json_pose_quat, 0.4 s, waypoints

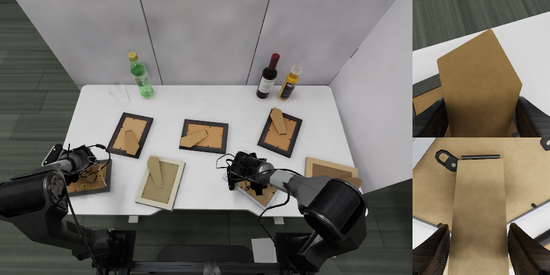R 232 -190 63, 8 -42 -90, 99 11 4, 49. L 249 500 61, 10 57 -81, 97 -24 -5, 57. Camera 3 -5 848, 44 2 -90, 3 -100 -1
{"right": {"position": [0.232, -0.190, 0.063], "rotation": [0.177, 0.655, 0.722, -0.133], "gripper": 0.049}, "left": {"position": [0.249, 0.500, 0.061], "rotation": [0.206, -0.753, -0.583, -0.227], "gripper": 0.057}}

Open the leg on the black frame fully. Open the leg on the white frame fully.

{"right": {"position": [0.230, -0.194, 0.071], "rotation": [0.247, 0.564, 0.773, -0.153], "gripper": 0.007}, "left": {"gripper": 0.016}}
